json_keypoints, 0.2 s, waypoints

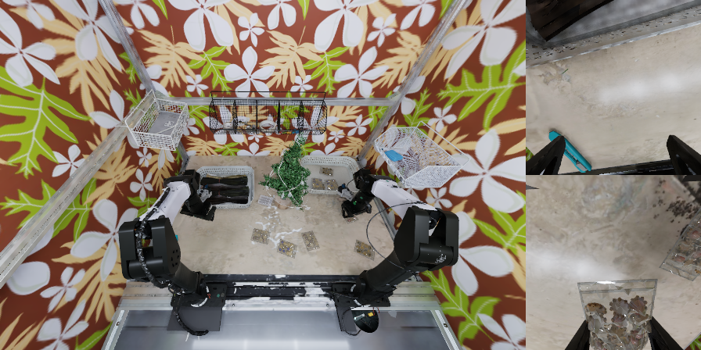R 306 -342 76, -1 -1 -100, 33 -94 0, 52. L 284 338 98, -1 1 -100, -25 -97 0, 90. Camera -47 67 800, 63 0 -78, 0 -100 0
{"right": {"points": [306.9, -340.7, 195.5, 293.8, -307.6, 75.4, 317.6, -375.6, 75.7]}, "left": {"points": [285.6, 337.4, 218.4, 270.8, 284.8, 98.2, 298.2, 391.4, 98.6]}}

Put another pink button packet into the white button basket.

{"right": {"points": [326.5, -342.5, 205.5, 316.6, -315.6, 85.8, 334.8, -367.7, 85.3]}, "left": {"points": [285.2, 336.9, 218.8, 270.7, 284.2, 98.5, 298.0, 391.2, 99.1]}}
